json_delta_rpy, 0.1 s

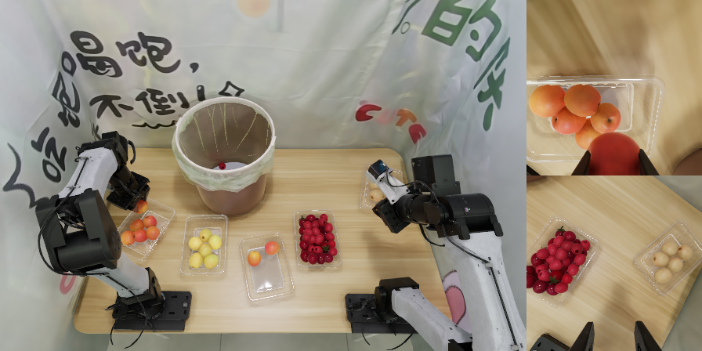R 189 -267 244, 47 18 -86, 56 -82 14, 34. L 258 381 100, -2 -1 -100, 90 -43 -2, 35. Camera -152 21 898, 54 0 -84, 1 -100 1

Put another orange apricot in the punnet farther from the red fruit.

{"left": {"position": {"x": 0.5, "y": 1.1, "z": -0.3}, "grip": 0.32}}
